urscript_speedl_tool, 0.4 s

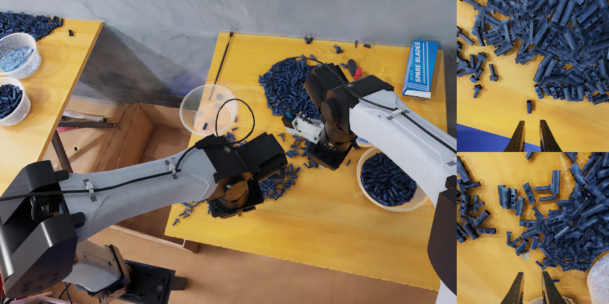R 143 679 265, -1 100 2, 59 -1 80, 21. L -54 675 162, 1 100 0, 96 -1 27, 17. Camera 720, -10 92 39, 99 11 0

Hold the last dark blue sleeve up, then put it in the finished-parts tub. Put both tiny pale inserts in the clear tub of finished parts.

speedl(in_tool([-0.001, 0.002, 0.001, -0.01, 0.00, 0.00]), a=5) # right
rq_move(198) # right
speedl(in_tool([0.000, 0.000, 0.002, -0.01, -0.01, 0.00]), a=5) # left
rq_move(207) # left
